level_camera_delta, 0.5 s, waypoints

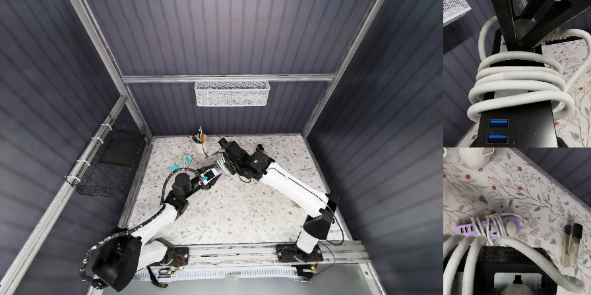R 54 616 432, -10 69 71, 80 -37 48, 29. L -31 670 400, 75 7 65, 55 46 -69, 49. Camera 912, 0 78 63, 100 1 0

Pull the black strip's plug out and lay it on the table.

R498486491501497503471 L493519504493497502490
